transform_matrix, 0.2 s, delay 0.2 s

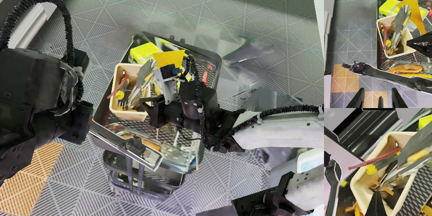R 334 -25 103, 67 59 -44, 39 -79 -47, 0. L 284 126 217, 54 -32 -78, -54 -84 -3, 39. Camera 49 76 639, 42 -24 -88, -27 -95 13
right matrix: 0.632 0.389 0.671 0.334 -0.144 -0.791 0.595 -0.025 0.762 -0.472 -0.444 0.103; gripper: 0.000
left matrix: 0.647 -0.538 0.541 0.284 -0.436 -0.843 -0.315 0.126 0.626 -0.032 -0.779 0.217; gripper: 0.039

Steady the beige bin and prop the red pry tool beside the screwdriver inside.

left matrix: 0.652 -0.547 0.525 0.278 -0.427 -0.837 -0.341 0.124 0.626 -0.002 -0.780 0.220; gripper: 0.040
